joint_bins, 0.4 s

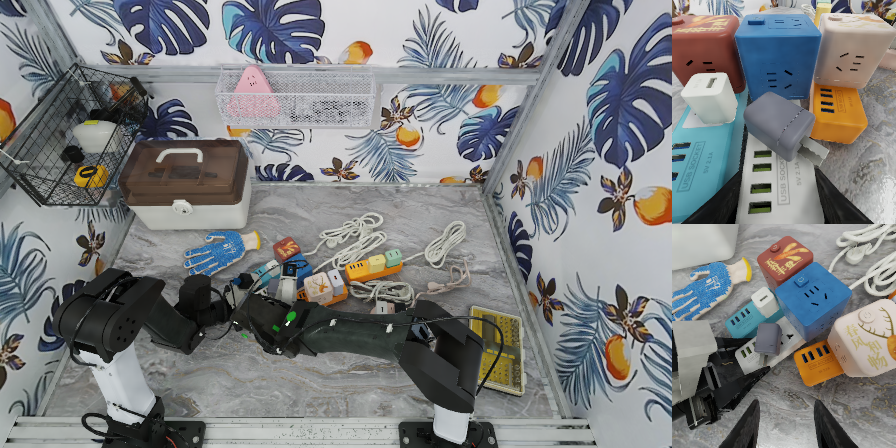R joints 67 104 71 -27 36 61, 256 51 111, 69 14 -70, 2 -98 -18, 43. L joints -14 108 21 55 39 20, 314 117 23, 49 -77 -41, -84 -54 2, 49. Camera -119 -61 878, 63 -1 -78, 0 -100 1

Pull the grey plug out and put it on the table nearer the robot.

124 137 114 170 128 98 121 128 127 128 126 127 128 17
